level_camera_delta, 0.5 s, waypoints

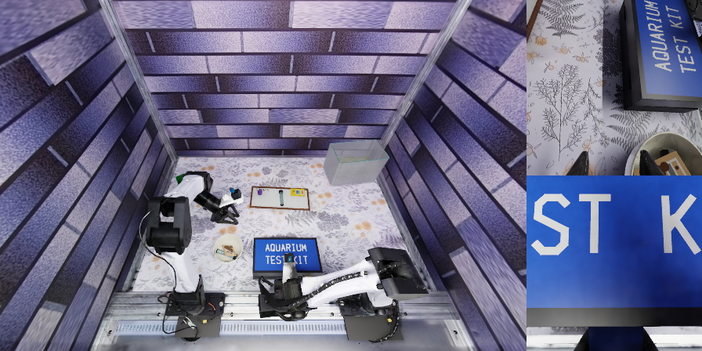R 89 834 198, 0 87 49, 100 0 0, 32. L -109 761 418, 74 64 -21, -2 -29 -96, 39. Camera 886, 0 76 65, 100 0 0

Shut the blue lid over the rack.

R499513502505501500497 L500500500500500500501
